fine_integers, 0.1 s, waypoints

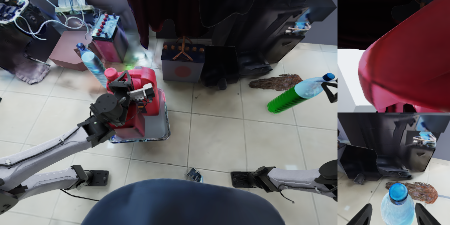R 352 -619 312, 90 25 -36, 26 -96 -2, 63. L 378 161 323, 100 -8 -2, -2 -2 -100, 14. Camera 53 -2 749, 37 1 -93, 1 -100 -1
35219,-61949,31210,-24442,-3097,-16628,6349,37834,16128,32326,-12066,12718,-12693,1419

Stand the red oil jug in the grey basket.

36054,-62204,30711,-24513,-3019,-16679,6302,38044,16131,30940,-12145,13093,-12333,2669
